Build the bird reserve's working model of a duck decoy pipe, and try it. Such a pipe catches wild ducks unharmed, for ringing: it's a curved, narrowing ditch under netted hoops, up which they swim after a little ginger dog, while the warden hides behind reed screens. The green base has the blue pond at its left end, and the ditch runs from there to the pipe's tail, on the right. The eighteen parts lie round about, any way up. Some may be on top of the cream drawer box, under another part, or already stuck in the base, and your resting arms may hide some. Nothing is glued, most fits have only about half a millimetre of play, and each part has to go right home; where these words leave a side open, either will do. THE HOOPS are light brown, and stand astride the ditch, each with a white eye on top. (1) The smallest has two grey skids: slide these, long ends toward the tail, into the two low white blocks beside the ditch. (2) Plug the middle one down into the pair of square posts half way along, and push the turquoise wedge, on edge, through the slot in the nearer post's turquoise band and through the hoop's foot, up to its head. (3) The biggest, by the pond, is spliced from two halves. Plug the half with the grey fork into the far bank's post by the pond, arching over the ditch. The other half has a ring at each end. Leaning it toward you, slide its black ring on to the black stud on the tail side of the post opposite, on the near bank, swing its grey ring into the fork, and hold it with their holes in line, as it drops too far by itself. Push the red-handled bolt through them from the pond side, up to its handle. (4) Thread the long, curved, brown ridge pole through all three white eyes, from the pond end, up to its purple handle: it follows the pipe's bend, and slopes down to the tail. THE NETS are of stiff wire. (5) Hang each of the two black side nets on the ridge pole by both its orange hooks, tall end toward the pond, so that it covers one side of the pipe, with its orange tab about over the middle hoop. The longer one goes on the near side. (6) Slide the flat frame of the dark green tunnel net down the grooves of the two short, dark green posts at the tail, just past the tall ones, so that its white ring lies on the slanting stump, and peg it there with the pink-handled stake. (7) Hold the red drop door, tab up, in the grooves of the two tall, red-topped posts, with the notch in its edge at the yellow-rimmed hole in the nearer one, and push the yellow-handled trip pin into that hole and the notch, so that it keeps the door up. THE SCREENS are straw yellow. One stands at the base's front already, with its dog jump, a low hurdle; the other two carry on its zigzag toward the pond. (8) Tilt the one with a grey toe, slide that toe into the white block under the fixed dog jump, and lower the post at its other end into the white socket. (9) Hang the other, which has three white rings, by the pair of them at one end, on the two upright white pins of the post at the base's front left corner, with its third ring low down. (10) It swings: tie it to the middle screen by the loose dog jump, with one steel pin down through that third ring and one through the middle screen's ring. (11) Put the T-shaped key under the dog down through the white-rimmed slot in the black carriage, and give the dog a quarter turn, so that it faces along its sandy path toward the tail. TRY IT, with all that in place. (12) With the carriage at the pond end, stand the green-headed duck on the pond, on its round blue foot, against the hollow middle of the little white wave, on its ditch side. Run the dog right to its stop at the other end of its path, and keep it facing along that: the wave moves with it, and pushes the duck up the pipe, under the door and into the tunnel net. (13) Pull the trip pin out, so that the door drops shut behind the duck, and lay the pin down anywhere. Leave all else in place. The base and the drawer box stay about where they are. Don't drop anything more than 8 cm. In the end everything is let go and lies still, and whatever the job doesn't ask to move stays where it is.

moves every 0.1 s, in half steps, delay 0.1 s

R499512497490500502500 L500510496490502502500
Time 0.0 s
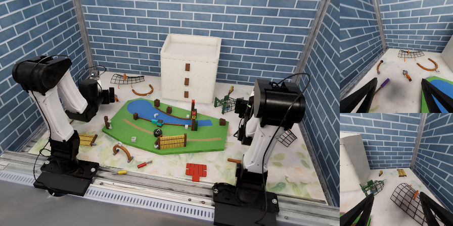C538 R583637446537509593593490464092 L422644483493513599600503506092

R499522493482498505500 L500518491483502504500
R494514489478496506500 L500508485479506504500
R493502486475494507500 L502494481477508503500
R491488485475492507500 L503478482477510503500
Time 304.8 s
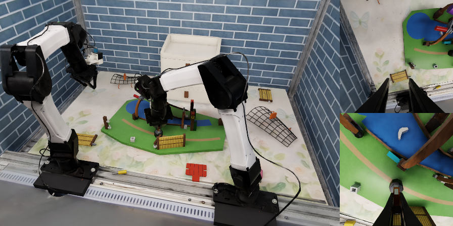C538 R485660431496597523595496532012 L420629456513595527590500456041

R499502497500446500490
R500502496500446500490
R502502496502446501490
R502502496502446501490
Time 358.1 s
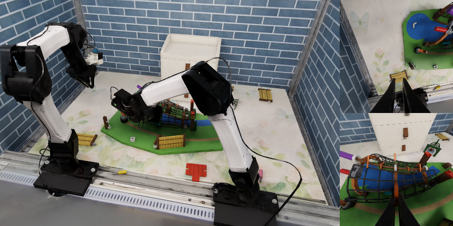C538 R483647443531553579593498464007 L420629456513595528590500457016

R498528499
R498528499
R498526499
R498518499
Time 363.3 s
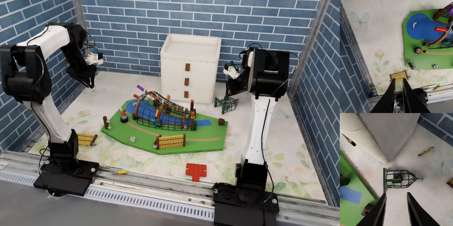C538 R568649478479587544588497548041 L420629456513595528590500457016

hold
hold
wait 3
R499512508
R497520516503502499500
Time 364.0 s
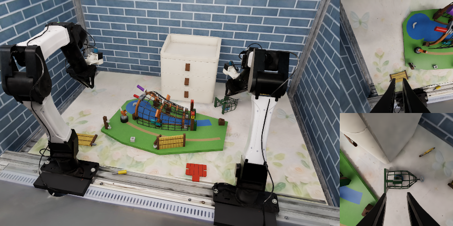C538 R567650478478587544587498548041 L420629456513595528590500457016

R497520516
R497518518
R493516517
R493516517
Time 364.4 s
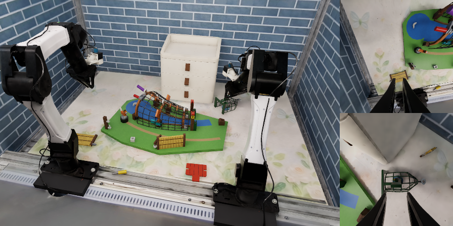C538 R567653480478587545587497549041 L420629456513595528590500457016

R495514511
R497514507498502499500
R497512507
R494514508
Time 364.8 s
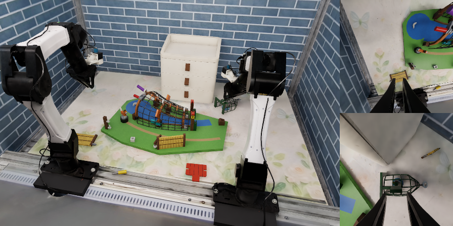C538 R567656481478587545587497549041 L420629456513595528590500457016

R493514510
R494508508500504500500
R497502507
R499500506
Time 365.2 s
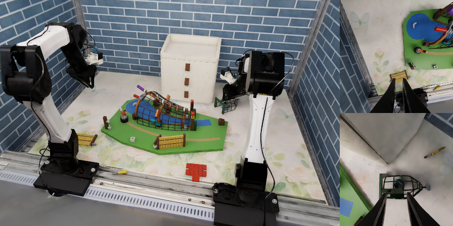C538 R566658482477587544587498550041 L420629456513595528590500457016

R500498504
R500498504
R500498504
R500496504
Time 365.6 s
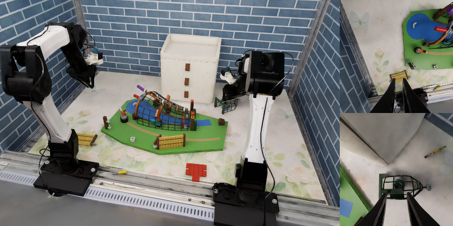C538 R566659482477587544587498549041 L420629456513595528590500457016

R500496504
R501498503
R503498503
R503496503
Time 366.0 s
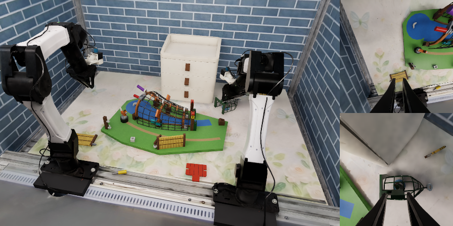C538 R565659482478587544588498548041 L420629456513595528590500457016

R503496503
R501496503
R501496503
hold
hold
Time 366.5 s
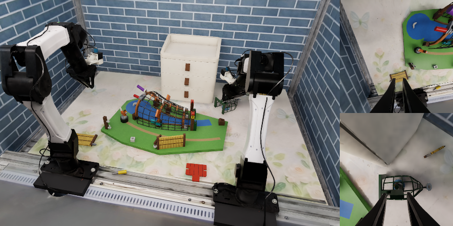C538 R566658482478587544588498548041 L420629456513595528590500457016

hold
hold
hold
R501502498500498500460
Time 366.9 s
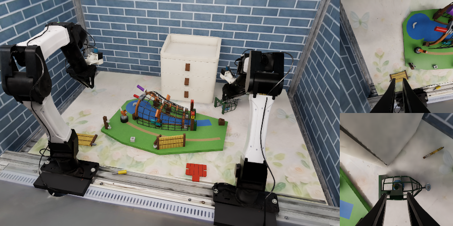C538 R566658483478587544588498548041 L420629456513595528590500457016

R501502498500498500460
R500500500500498500478
R501502498500500500478
R501502498500500500478
R499502497
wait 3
R499492493497500501490
R498480490496500500490
R498462488493500501490
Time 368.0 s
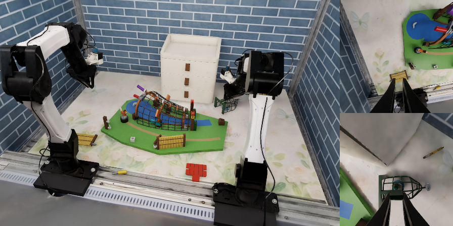C538 R566658483478587544588498548023 L420629456513595528590500457016

R497446486493500501490
R499424493
R499414493500500500490
R504414491
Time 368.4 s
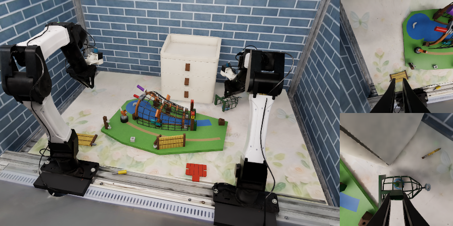C538 R566653482478588542588499548023 L420629456513595528590500457016

R506418485
R511420474501502498490
R510416467
R518402449498504499490
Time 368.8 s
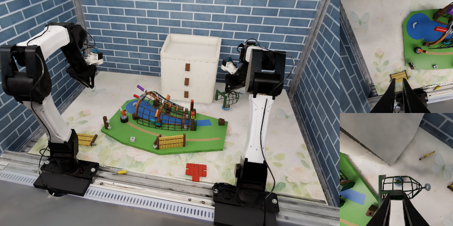C538 R566646481477589539588501548023 L420629456513595528590500457016

R525390437496506498490
R536378413494516498490
R541376389489522495490
R550398369479544493490
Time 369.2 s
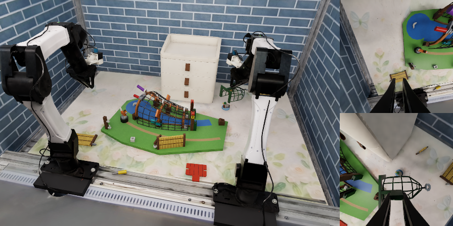C538 R570632472480590538590502543023 L420629456513595528590500457016

R557424359471562492490
R542474379468582488490
R527520398464594487490
R464526443480574487490
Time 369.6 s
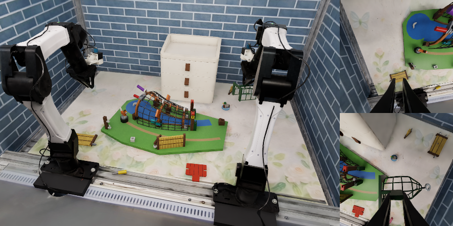C538 R577625456496595530599500512023 L420629456513595528590500457016

R407508484499548487490
R370470509522524490490
R366436523542514494490
R377428523554514502490
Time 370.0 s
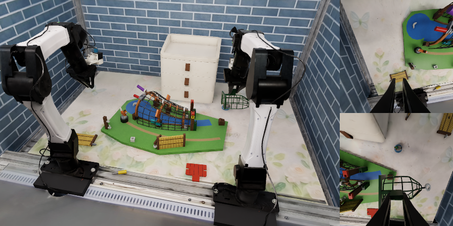C538 R555628455503596528600496503023 L420629456513595528590500457016

R378434519559512506490
R405486494545510506490
R431530474532508507490
R470548478520512504490
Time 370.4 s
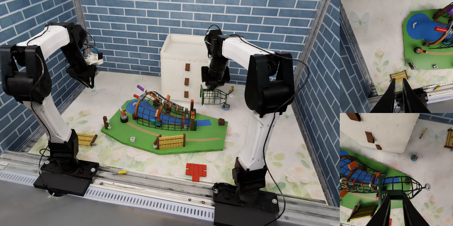C538 R535629451500589545600498505023 L420629456513595528590500457016

R491540496516512503490
R495520517519512502490
R494514519519510502490
R493518512514506502490
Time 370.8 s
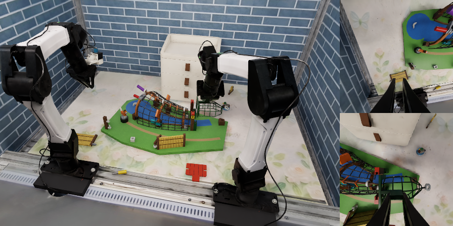C538 R534639449501589546600498502023 L420629456513595528590500457016

R496524505509506500490
R500512504507506499490
R501500507507506499490
R503494508507506499490
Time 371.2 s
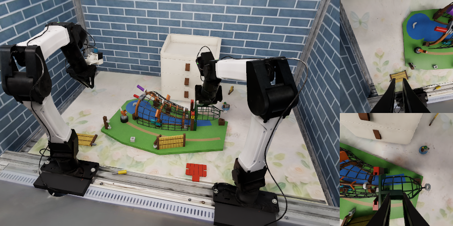C538 R533642449501589546600498501023 L420629456513595528590500457016

R504494506507506499490
R505496504505506498490
R506496502505504498490
R504498502
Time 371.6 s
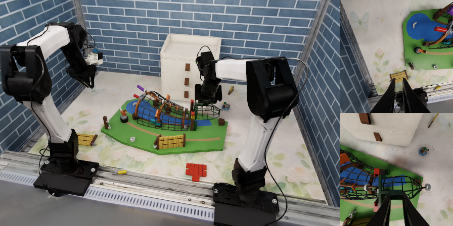C538 R533642450501588548600498500023 L420629456513595528590500457016

R502498501
R502494501
R500492500
R500494500
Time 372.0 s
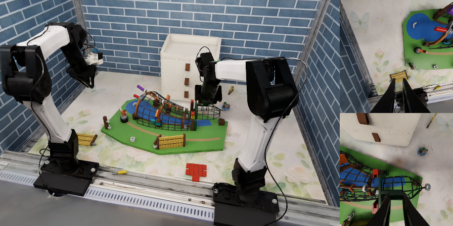C538 R533642450503587549600497499023 L420629456513595528590500457016

R500494500
R500494500
R501494498
R501494498
R501496498
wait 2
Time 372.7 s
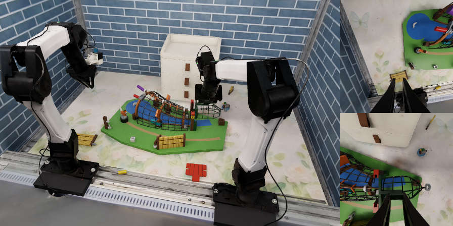C538 R533641450503587550600498499023 L420629456513595528590500457016

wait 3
R498504499
R496508498
R496512498
R496512500
R495510502
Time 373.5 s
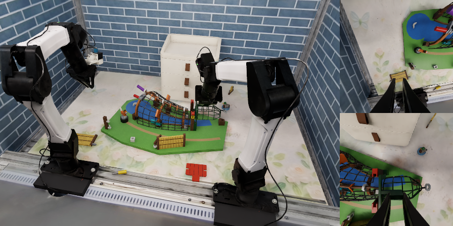C538 R534643449503587549600497499024 L420629456513595528590500457016

R494510504
R495510502
R495512502498500499490
R496510500
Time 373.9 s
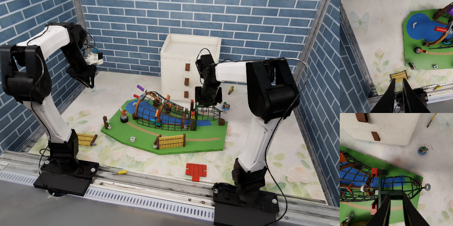C538 R533644449502587550600498499024 L420629456513595528590500457016

R497508501
R497508501
R497508501
R497508501
R497508501
R497508501
R498508499
R501506498
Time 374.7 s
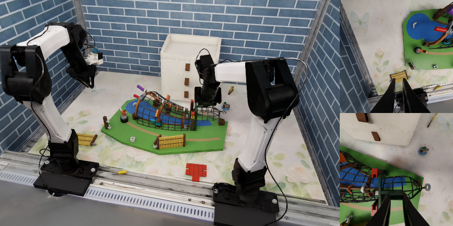C538 R533645450503587549600497499024 L420629456513595528590500457016

R501502498
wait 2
R501506498
R501512498
R501516498
R501520498
R501522498
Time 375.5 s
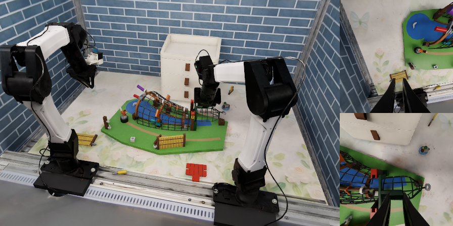C538 R533646450503587549600497499024 L420629456513595528590500457016

R501522498
R501526498
R501526498
R501526498
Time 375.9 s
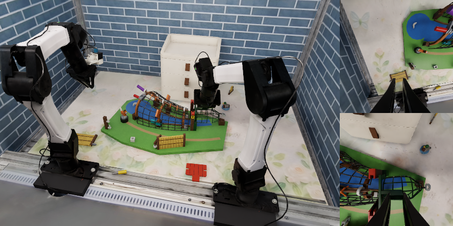C538 R533648450503587548600497499024 L420629456513595528590500457016

R501526498
R500526500
R501524498
R501524498
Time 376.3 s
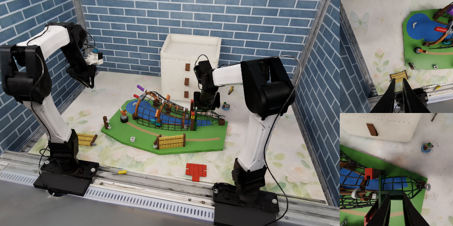C538 R533651450503588548600497499024 L420629456513595528590500457016

R501524498
R500524500
R502524496
R503524493500500500490
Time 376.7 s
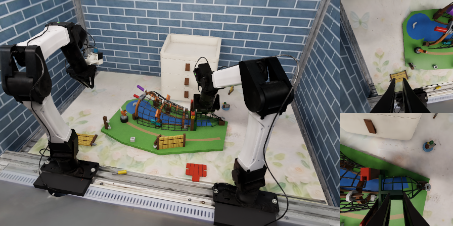C538 R533653450503588548600497499024 L420629456513595528590500457016

R504522491498500499490
R504518491
R504516491
R504514491
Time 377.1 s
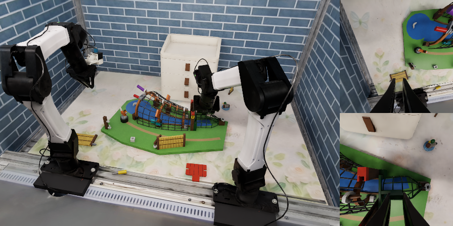C538 R533654450503587549600497499024 L420629456513595528590500457016

R504514491
R504514491
R504514491
R504514491
R502514490
R504514491496500498514
R504514491496500498509
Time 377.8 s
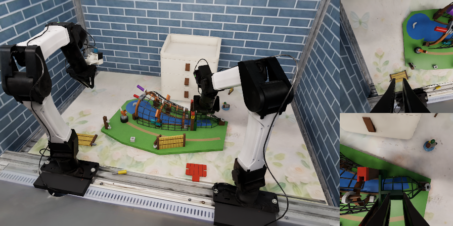C538 R533654450503587549600497499024 L420629456513595528590500457016

R504514491496500498508
R501504498
R499496502
R498494504
